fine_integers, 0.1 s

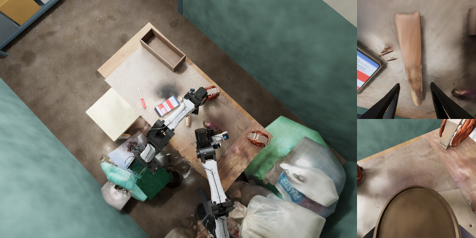R 402 101 69, 67 -15 -72, -35 -93 -13, 70. L 406 330 37, -3 0 -100, 58 -81 -2, 62. Camera 234 259 1039, 8 8 -99, 70 -72 0
40197,10128,6898,28459,-5866,11626,6978,40623,32979,3711,-29794,-9564,453,6165

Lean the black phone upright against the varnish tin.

42384,11175,9242,26436,-4829,14778,2859,39605,34584,8566,-30633,-6710,-57,9454
